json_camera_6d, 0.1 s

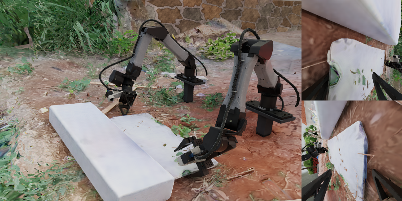R -118 46 1349, 7 81 -58, -36 56 74, 93. L 114 218 934, -73 49 47, -38 -87 32, 93. Camera 550, 0 -94 -33
{"right": {"position": [-0.118, 0.046, 1.349], "rotation": [-0.930, -0.162, -0.331, -0.362, 0.562, 0.743], "gripper": 0.093}, "left": {"position": [0.114, 0.218, 0.934], "rotation": [-0.567, -0.058, -0.822, -0.376, -0.869, 0.321], "gripper": 0.093}}

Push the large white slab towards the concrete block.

{"right": {"position": [-0.118, 0.052, 1.346], "rotation": [-0.928, -0.168, -0.331, -0.367, 0.557, 0.746], "gripper": 0.093}, "left": {"position": [0.124, 0.236, 0.945], "rotation": [-0.559, 0.001, -0.829, -0.444, -0.845, 0.299], "gripper": 0.093}}
